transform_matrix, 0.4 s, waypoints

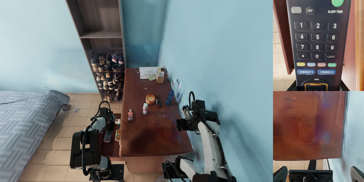R 196 -269 200, 25 0 -97, 0 -100 0, 92. L 281 250 29, 25 -4 -97, -12 -99 1, 50. Camera -96 43 839, 70 -1 -72, -2 -100 0
right matrix: 0.968 -0.002 0.252 0.196 -0.002 -1.000 -0.001 -0.269 0.252 0.001 -0.968 0.200; gripper: 0.092
left matrix: 0.962 -0.116 0.248 0.281 -0.110 -0.993 -0.040 0.250 0.251 0.011 -0.968 0.029; gripper: 0.050

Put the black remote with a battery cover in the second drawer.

right matrix: 0.968 -0.001 0.251 0.196 -0.001 -1.000 -0.001 -0.269 0.251 0.001 -0.968 0.200
left matrix: 0.864 0.417 0.280 0.300 0.408 -0.908 0.095 0.302 0.294 0.032 -0.955 -0.078; gripper: 0.039
